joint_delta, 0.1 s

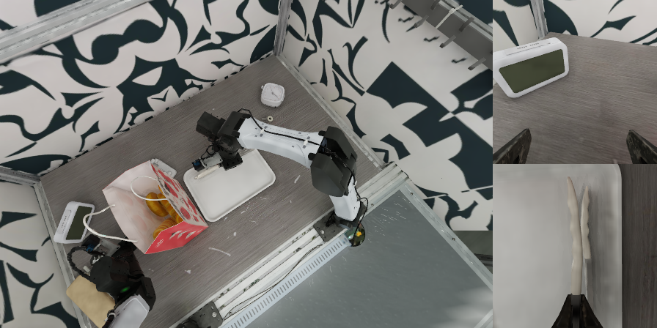R joints 28 122 102 -59 -11 -56, 385 -61 68, 5 25 -97, 100 -9 3, 8. L joints 5 91 20 48 -7 -5, 380 357 68, 90 19 -40, 22 -98 3, 92. Camera 149 -1 750, 26 -18 -95, -56 -83 0

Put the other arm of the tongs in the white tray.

R518529455550473478494
